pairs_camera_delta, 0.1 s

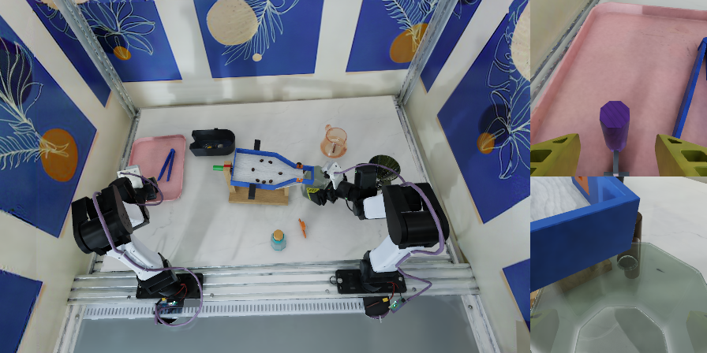R 175 16 996, -73 -26 63, 59 -70 40, 83. L -445 20 1056, -20 -46 87, 97 -25 9, 47. Camera 935, -5 -52 -86

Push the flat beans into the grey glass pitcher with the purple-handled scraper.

R: position x=-14 y=+3 z=-8 rotation rx=+1.7 ry=+1.8 rz=+3.0 grip=-16 | L: position x=-6 y=-16 z=-6 rotation rx=+2.4 ry=-1.4 rz=-0.4 grip=+1
